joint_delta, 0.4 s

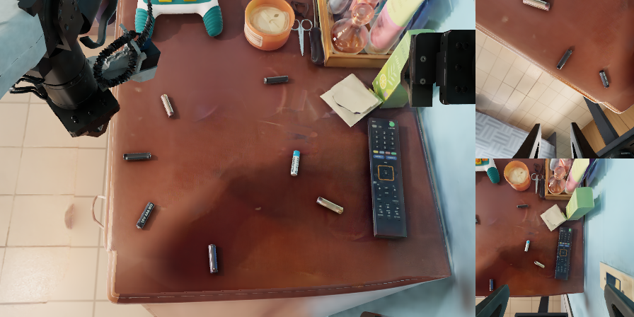R joints -13 78 98 -83 -5 -12, 280 -278 317, 47 -2 -88, 0 -100 2, 94. L joints -15 101 86 -74 2 39, 316 139 147, 2 -4 -100, -81 -58 0, 30. Camera 10 -6 732, 39 -8 -92, -4 -100 7

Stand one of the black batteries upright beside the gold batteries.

L434588505531449579499
